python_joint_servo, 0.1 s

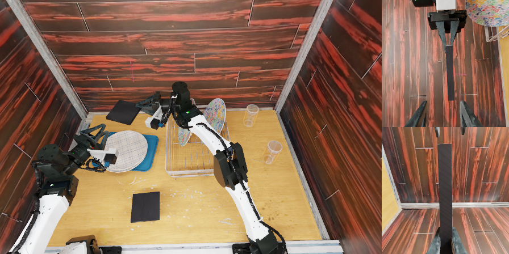R joints 30 142 136 7 -60 -89, 476 140 330, 0 100 1, -1 -1 100, 12. L joints 6 57 39 20 37 93, 348 246 339, 87 -50 3, 6 5 -100, 40. Camera -110 -69 898, 64 0 -77, -2 -100 -2
right.servo_j([0.526, 2.472, 2.378, 0.123, -1.046, -1.555])
right.gripper.move(0.012)
left.servo_j([0.109, 1.000, 0.684, 0.356, 0.638, 1.623])
left.gripper.move(0.040)

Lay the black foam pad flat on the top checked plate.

right.servo_j([0.528, 2.468, 2.362, 0.130, -1.040, -1.555])
right.gripper.move(0.000)
left.servo_j([0.086, 1.039, 0.717, 0.300, 0.607, 1.591])
